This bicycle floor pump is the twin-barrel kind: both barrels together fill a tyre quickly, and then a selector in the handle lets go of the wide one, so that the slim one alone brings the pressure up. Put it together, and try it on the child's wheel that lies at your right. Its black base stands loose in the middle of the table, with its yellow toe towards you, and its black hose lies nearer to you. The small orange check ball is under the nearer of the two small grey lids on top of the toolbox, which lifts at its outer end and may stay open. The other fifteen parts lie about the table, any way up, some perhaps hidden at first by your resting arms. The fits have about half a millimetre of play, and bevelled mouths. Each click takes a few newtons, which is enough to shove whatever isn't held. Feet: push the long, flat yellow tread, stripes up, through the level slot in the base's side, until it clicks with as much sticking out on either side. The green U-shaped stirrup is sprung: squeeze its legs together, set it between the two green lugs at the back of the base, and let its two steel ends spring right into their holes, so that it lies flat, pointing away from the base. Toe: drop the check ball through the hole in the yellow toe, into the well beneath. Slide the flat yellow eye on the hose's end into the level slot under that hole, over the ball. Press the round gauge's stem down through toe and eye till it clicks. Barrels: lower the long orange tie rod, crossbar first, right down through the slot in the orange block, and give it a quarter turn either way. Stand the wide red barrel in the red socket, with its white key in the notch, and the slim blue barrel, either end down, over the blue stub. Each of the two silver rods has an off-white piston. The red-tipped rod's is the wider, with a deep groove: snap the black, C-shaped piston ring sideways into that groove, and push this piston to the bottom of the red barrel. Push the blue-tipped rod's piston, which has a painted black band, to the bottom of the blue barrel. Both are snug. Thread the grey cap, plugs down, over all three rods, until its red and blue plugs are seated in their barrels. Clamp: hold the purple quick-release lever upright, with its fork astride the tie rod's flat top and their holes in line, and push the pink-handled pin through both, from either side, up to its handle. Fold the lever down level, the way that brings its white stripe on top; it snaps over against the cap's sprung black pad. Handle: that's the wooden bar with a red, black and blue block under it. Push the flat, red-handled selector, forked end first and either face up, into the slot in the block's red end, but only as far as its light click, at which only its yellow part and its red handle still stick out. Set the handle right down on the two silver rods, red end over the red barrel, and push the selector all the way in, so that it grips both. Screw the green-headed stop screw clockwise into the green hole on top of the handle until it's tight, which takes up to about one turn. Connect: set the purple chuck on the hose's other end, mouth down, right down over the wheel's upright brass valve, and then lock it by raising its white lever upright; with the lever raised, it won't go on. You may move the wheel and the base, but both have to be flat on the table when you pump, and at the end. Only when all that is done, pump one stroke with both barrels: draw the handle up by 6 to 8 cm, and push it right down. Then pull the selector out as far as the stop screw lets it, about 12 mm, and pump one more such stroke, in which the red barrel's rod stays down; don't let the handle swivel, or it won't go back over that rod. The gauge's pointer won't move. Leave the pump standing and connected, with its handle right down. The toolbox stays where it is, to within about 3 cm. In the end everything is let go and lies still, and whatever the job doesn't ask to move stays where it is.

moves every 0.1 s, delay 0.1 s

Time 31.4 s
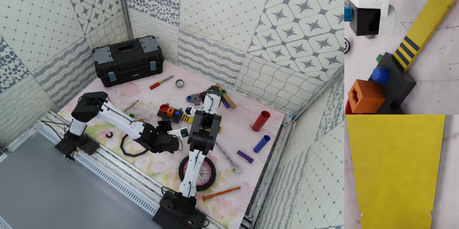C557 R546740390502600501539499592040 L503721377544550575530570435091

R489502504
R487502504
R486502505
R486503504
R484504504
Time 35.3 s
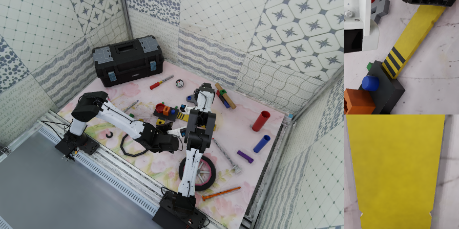C557 R539739393503600500541499591040 L502723379541554574534566433043

R495504501500508503490 L496479519476485486460
R496503501500509502490 L498473515475486484476
R497503502500509502490 L498472514474486484495
R498503502500509502490 L497474514474486484500
R498503502500509502490 L496476514474486485500
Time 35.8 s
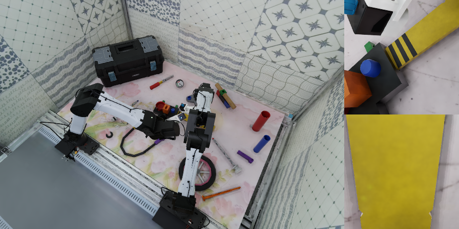C557 R538739393502600500548500588040 L499720388535567566554543428000

R499503503501510501490 L496477513474486485500
R499502503501510501490 L497476512474486485500
R499502503501510501490 L497475512474486485500
R499502503501510501490 L497475512474486485500
R499502503501509501490 L497476512475487485500
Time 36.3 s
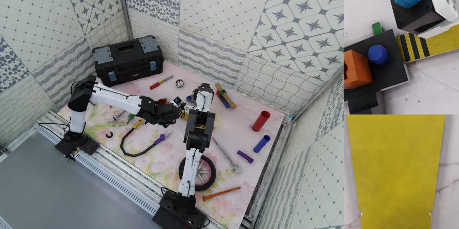C557 R537739393501600500556500583040 L497718395533579553571517431000

R500502503501509501490 L497477511475487484500
R500502504501509501490 L497478510475487484500
R500502504501509501490 L498478510475487484500
R499502504501510501490 L498480510475487484500
R499502504501510500490 L498484510475487484500
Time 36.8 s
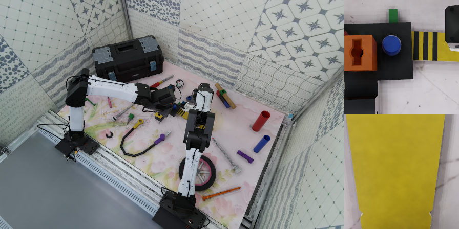C557 R537739393501600499562500578040 L494716403535586537583490445000

R500502504501510500490 L498486509475487484500
R500502504501510500490 L498491509475487484500
R501502504501509500490 L498496509475487484500
R502502504501510500490 L501504506479490485500
R502501504501510500490 L503509504482492486500
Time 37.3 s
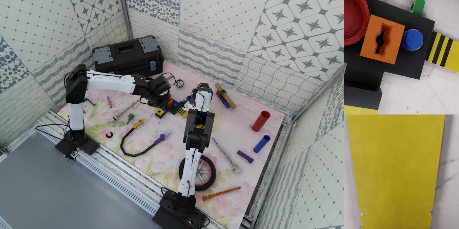C557 R536739394501600499569500573040 L490721409539590521589469467000

R502501504501510500490 L507509499488495488500
R502501504501510500490 L510507498492498489500
R501502504501509500490 L510504497495499492500
R501502505501509500490 L508504498496500494500
R501502505501509500490 L503506497496500497500
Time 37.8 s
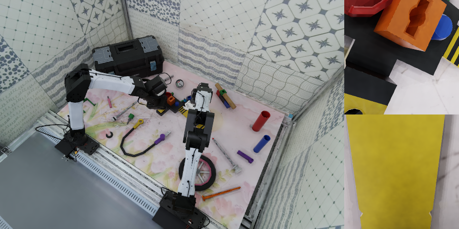C557 R535739394500600499575500566040 L490727409544588516588461474000

R502501505501510500490 L498509496496500500500
R502502504501510500490 L494512494495500503500
R502501504501510500490 L491513494494500504500
R502501504501510500490 L488515493494499506500
R502501504501509500490 L485516492493499507500
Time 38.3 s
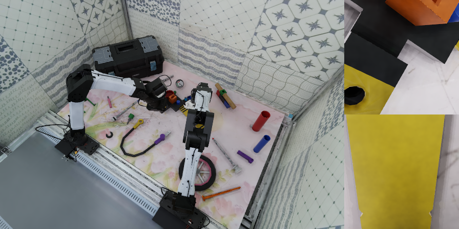C557 R535739394500600499580500560040 L489731408541590514589463474000

R502502504501508500490 L487512492494499506500
R502502504501507500490 L487511493494499506500
R503502504501507499490 L489509493495500505500
R503502504501507499490 L489509494495499505500
R504502504501507499490 L489510494495499505500
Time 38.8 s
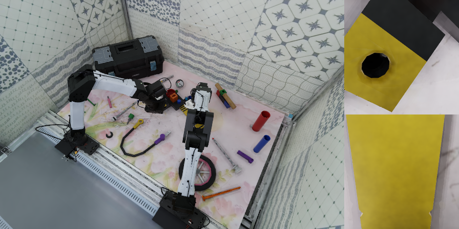C557 R534739394500600499583501555040 L485734407535593512592468475000

R504502504501508499490 L491507495495499504500
R505501504501509499490 L492505496496499503500
R505501504501510499490 L494503497496499502500
R505501504501510499490 L495502497496499501500
R505502504501510499490 L496501497496499501500
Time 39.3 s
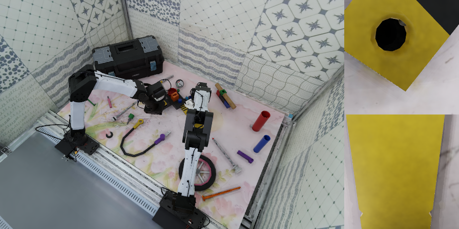C557 R534739394500600499587501550040 L484736407533594511592470476000

R505502505501510499490 L496502497496499501500
R505501505501511499490 L496501496496499501500
R505502505501511499490 L496501496496499501500
R505502504501511499490 L496501496496499501500
R505502504501511499490 L496501497496499501500
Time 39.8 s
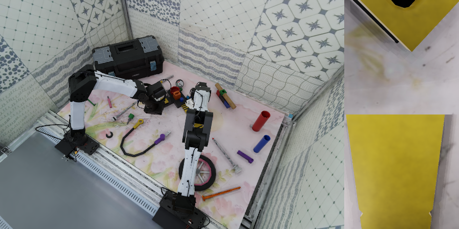C557 R533739395499600499591501542040 L484736406533594511592471476000

R505502504501511499490 L496501497496499501500
R505502504501511499490 L497501497497500500500
R505502504501511499490 L498501497
R505502504501511499490 L498500497
R506502504501511499490 L500499498
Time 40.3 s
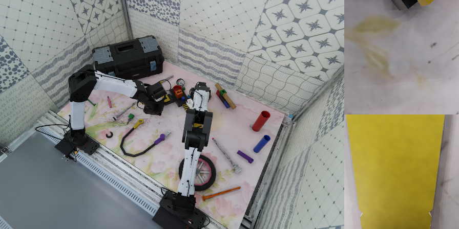C557 R533739395499600499594501535040 L483737406532594510593471476000

R506502504501511499490 L500498498
R506502504501511499490 L500498498
R506502504501511499490 L500498498
R505502504501511498490 L500498498
R505502504501511498490 L500498498
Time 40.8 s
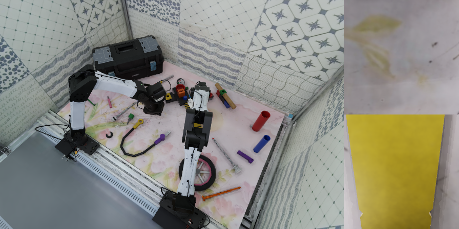C557 R533739395499600499596501527040 L483737406532594509593471476000

R505502505501511498490 L500498499
R506502504501511498490 L500498500
R507502504501512498490 L500498500
R508502504501512498490 L500498500
R508502504501509498490
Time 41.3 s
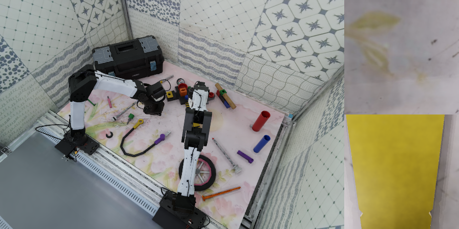C557 R532739395499600499598501518040 L483737405532594508593470476000

R508502504501507498490
R508502503501505498490 L500498500
R508502503501505498490
R508502503501504498490
R508502503501504498490
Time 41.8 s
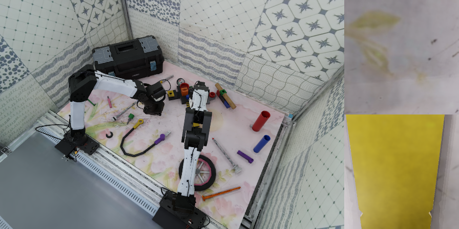C557 R532739396499600499599501515040 L483737405532594507593470477000

R508502503501504498490
R508502503501504498490
R508502503501504498490
R508502503501504498490 L500498501
R508502503501504498490
R506502503501503498490 L501498501
R505502502 L501498501
R505502502 L501498501
R505501501 L501498501
